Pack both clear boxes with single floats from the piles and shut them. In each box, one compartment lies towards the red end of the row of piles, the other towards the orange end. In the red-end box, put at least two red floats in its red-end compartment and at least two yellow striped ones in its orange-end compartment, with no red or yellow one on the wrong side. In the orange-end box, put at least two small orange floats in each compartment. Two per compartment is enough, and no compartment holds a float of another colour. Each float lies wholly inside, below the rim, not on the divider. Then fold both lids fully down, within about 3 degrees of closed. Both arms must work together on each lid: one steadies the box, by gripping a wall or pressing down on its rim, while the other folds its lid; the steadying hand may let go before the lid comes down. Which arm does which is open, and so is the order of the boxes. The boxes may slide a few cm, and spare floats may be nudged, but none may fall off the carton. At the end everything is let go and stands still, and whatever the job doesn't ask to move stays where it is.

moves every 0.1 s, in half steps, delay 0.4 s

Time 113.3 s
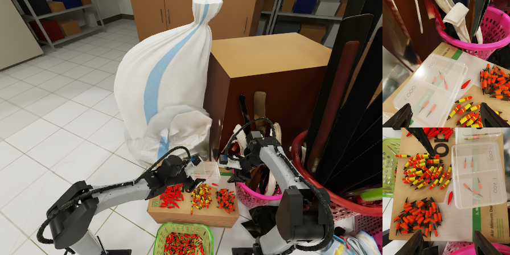C545 R536674342445583501503501600059 L505675347575549544550502413079

L486504490
L488500492
L490498492
L491498494
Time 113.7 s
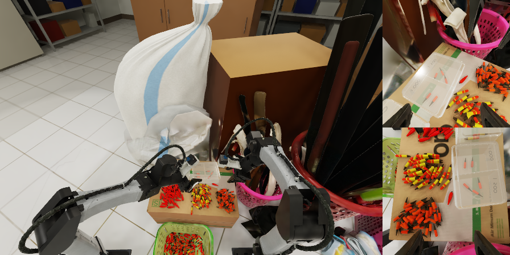C545 R536674342445583501503501600059 L502672344574551544550501413080

L495496497
L498496498
hold
hold
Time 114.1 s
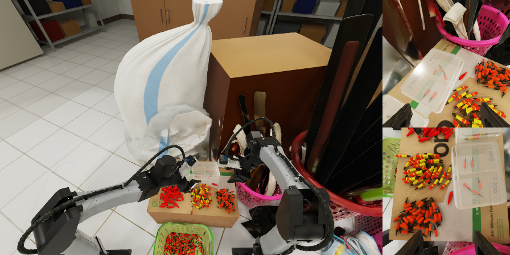C545 R536674342445583501503501600059 L501673344574552543550501413080

hold
hold
hold
hold
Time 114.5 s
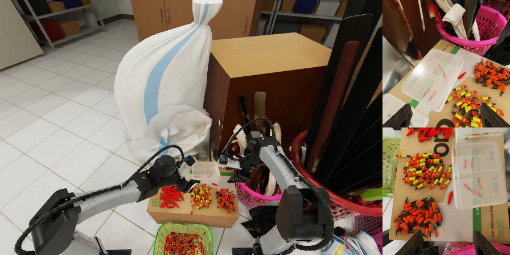C545 R536674342445583501503501600059 L500672343574552543550500413080

hold
hold
hold
hold
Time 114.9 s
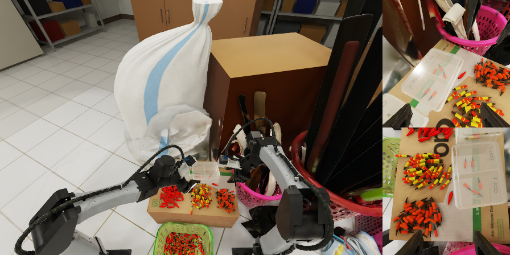C545 R536674342445583501503501600059 L500672343574552543550500413080

hold
hold
hold
hold
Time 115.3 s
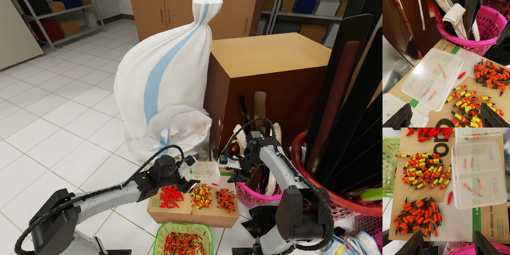C545 R536674342445583501503501600059 L500672343574552543550500413080

done
